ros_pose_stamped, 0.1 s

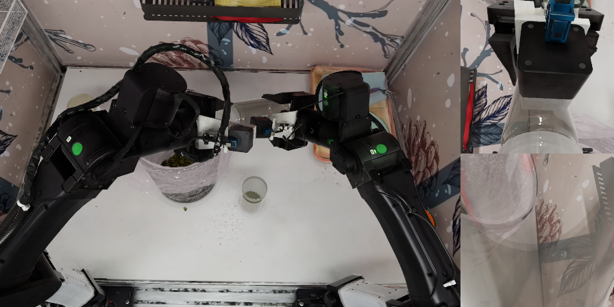R 346 -103 361, 58 66 -48, 68 -7 73, 54. L 281 -18 430, 51 -66 -55, -71 3 -70, 53. Camera -24 -23 915, 44 -1 -90, 1 -100 2
right_pose: {position: {x: 0.3463, y: -0.1030, z: 0.3606}, orientation: {x: 0.525, y: 0.681, z: 0.509, w: 0.030}}
right_gripper: {position: 0.0539}
left_pose: {position: {x: 0.2810, y: -0.0177, z: 0.4300}, orientation: {x: -0.509, y: 0.719, z: -0.473, w: 0.020}}
left_gripper: {position: 0.0529}

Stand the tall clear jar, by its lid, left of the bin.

right_pose: {position: {x: 0.3445, y: -0.1032, z: 0.3594}, orientation: {x: 0.524, y: 0.683, z: 0.508, w: 0.026}}
right_gripper: {position: 0.0130}
left_pose: {position: {x: 0.2815, y: -0.0172, z: 0.4299}, orientation: {x: -0.488, y: 0.734, z: -0.471, w: 0.041}}
left_gripper: {position: 0.0121}
